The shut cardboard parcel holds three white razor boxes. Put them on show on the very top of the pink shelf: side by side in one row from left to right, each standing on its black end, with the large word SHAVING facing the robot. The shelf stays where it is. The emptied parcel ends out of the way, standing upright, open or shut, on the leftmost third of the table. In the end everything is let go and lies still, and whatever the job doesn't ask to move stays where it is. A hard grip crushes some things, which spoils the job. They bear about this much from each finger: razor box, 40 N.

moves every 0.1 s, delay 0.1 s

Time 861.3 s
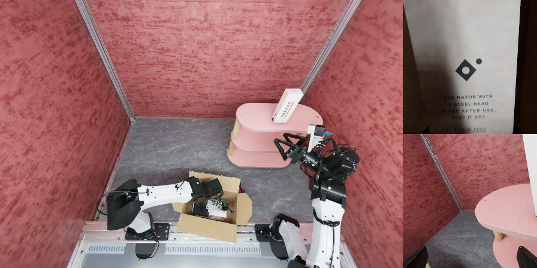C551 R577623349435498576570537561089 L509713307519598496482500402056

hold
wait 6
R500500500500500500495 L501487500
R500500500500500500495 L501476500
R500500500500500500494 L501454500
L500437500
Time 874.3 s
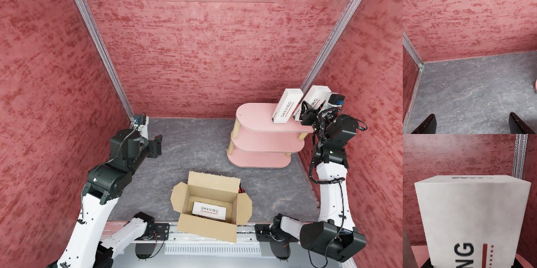C551 R613610385502492600600503498055 L455624348508542591600501491071

R493511499502498497500
R494509500501498498500
R495509501
R495510502
R495510502498498499500
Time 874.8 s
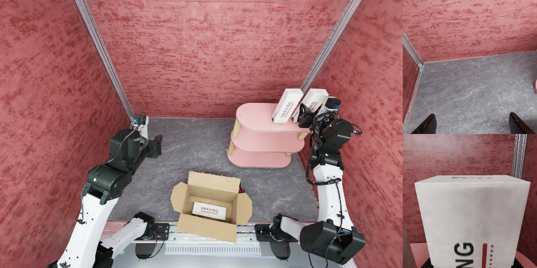C551 R613612385503488599600501498055 L455624348508542591600501491071

R495509501498498499500
R495510502498498499500
R495509502498498499500
R496509502497498500500
R497509502497498501500
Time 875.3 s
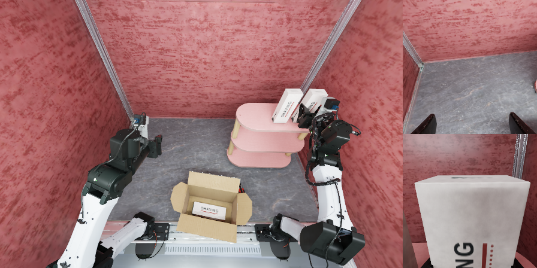C551 R613612385502487599600499498055 L455624348508542591600501491071

R497509502497498501500
R497509502497498501500
R498508502497498501500
R498508502497499501500
R499508502497499501500
R499508502497499501500
R499508502497499501500
R499508502497499501500
R499508502497499501500
R499508502497499501500
R499508502497499501500
R499504501497499501522
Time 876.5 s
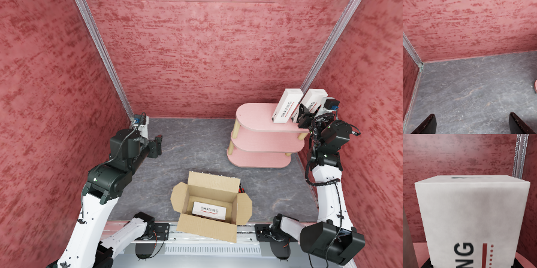C551 R612612385502487599600499498055 L455624348508542590600501490071

R499500501497499501522
R501494500500500501513
R505478497506503499500
R506469496510503497500
R507465495511504497500
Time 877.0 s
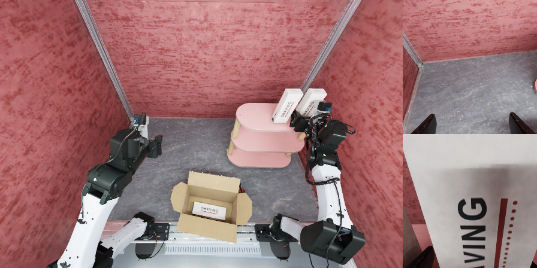C551 R610622386498500600600503502076 L455624348508542590600501490071

R507463486512505497500
R507461476513506496500
R505459460513507496500
R505459447512508496500
R505461431510511497500
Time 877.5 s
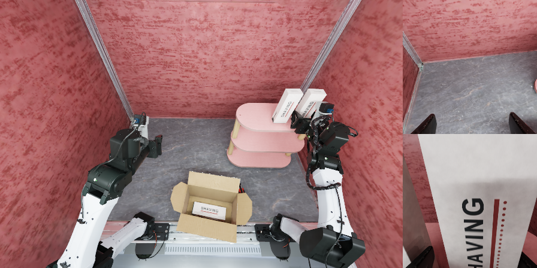C551 R609619381499498600600502502076 L455624348508542590600501490071

R504465422508513497500
R484479432500505498500
R466492446492497498500
R451504472486488497500
R445512489482483496500
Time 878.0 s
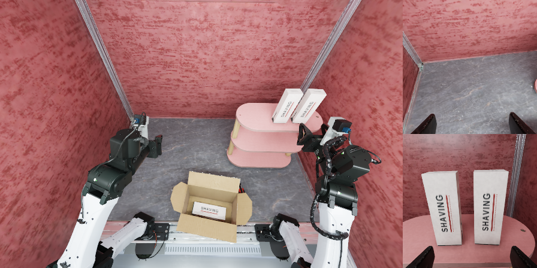C551 R600611354498497600600501502076 L455624348508542590600501490071

R445517496481482496500
R447516500481483495500
R444515501482482495500
R440513501483481495500
R438513496483479494500
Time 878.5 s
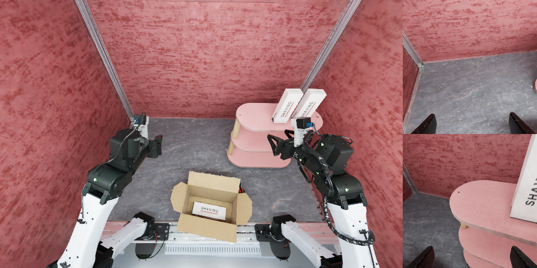C551 R570621351461529587592504540076 L455624348508542590600501490071

R438513493483478494500
R445515477485477492500
R450517463487476490500
R460518446491475487500
R466515439495474486500
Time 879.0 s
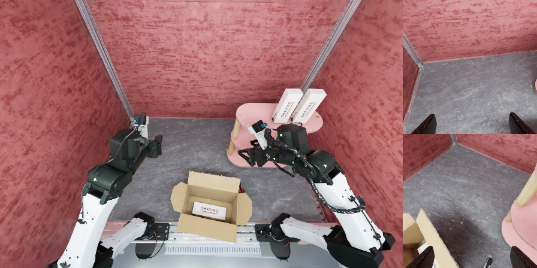C551 R543635341440559553571510570076 L455624348508542590600501490071

R471518439496475484500
R473521442497476482500
R472522445497477482500
R471523446497477483500
R470524448496479483500
